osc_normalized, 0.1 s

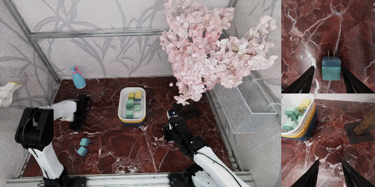R 240 -226 128, 70 12 -71, 18 -98 1, 57. L 324 317 26, 4 36 -93, 99 -15 -1, 67. Camera -122 -76 873, 63 0 -78, -3 -100 -2

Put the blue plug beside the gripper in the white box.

[0.000, 0.000, 0.000, 0.000, 0.000, 0.000, -0.22, -0.002, -0.002, 0.000, 0.000, 0.000, 0.000, -0.44]
